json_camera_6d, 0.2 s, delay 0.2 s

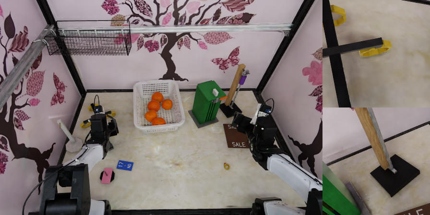R 384 45 849, 9 -51 85, 94 33 10, 94. L -266 80 905, -16 -28 95, 97 -21 10, 66. Camera 873, -1 -65 -76
{"right": {"position": [0.384, 0.045, 0.849], "rotation": [0.333, -0.793, -0.510, 0.939, 0.330, 0.099], "gripper": 0.094}, "left": {"position": [-0.266, 0.080, 0.905], "rotation": [-0.168, -0.937, -0.305, 0.973, -0.208, 0.103], "gripper": 0.066}}

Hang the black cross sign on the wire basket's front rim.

{"right": {"position": [0.384, 0.045, 0.849], "rotation": [0.333, -0.793, -0.510, 0.939, 0.330, 0.099], "gripper": 0.094}, "left": {"position": [-0.290, 0.081, 0.903], "rotation": [-0.335, -0.939, -0.082, 0.898, -0.344, 0.273], "gripper": 0.051}}
